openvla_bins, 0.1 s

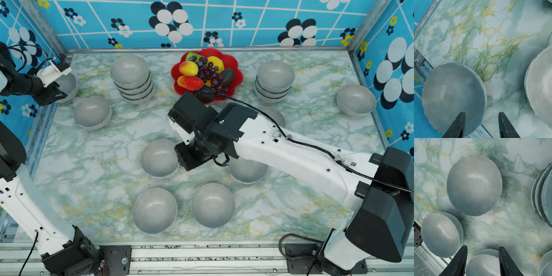R -50 53 626, -38 32 87, 78 -39 49, 37. L -480 -154 785, 18 -5 98, 66 74 -8, 38. Camera 711, -1 -45 -89

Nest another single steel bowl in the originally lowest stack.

120 143 133 125 126 119 104 128 127 126 128 126 128 104
